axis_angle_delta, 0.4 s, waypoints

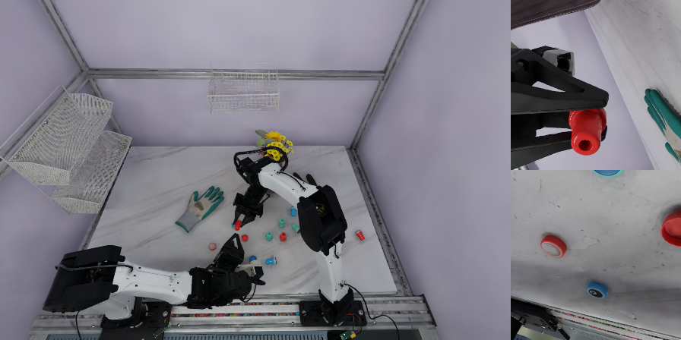R 259 -6 115, -36 43 -83, -25 -90 -36, 24. L 184 8 131, 95 -16 -26, -17 43 -89, 40. Camera -128 -52 866, 64 -1 -77, -1 -100 1

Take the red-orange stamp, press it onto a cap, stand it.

right position: -0.1 0.2 0.4; rotation: 0.85 -0.19 0.49 1.3; gripper: 0.0
left position: 0.0 0.0 0.0; rotation: 0.35 -0.93 0.08 0.3; gripper: 4.0
